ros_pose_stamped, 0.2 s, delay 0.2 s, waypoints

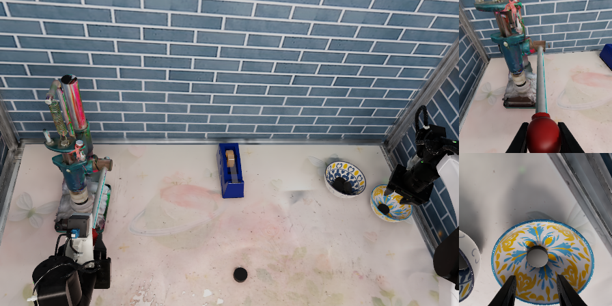R 492 -453 80, 15 -4 -99, -60 -80 -6, 44. L 349 320 188, 93 -6 -37, -8 -100 -3, 32. Camera 3 194 888, 61 -19 -77, -12 -98 14
right_pose: {position: {x: 0.4924, y: -0.4525, z: 0.0798}, orientation: {x: -0.946, y: 0.316, z: -0.077, w: 0.006}}
right_gripper: {position: 0.0439}
left_pose: {position: {x: 0.3493, y: 0.3203, z: 0.1881}, orientation: {x: 0.826, y: -0.041, z: 0.562, w: 0.007}}
left_gripper: {position: 0.0322}

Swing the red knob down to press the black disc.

right_pose: {position: {x: 0.4924, y: -0.4525, z: 0.0798}, orientation: {x: -0.947, y: 0.310, z: -0.080, w: 0.004}}
right_gripper: {position: 0.0427}
left_pose: {position: {x: 0.3480, y: 0.3210, z: 0.1769}, orientation: {x: 0.832, y: -0.041, z: 0.553, w: 0.008}}
left_gripper: {position: 0.0540}
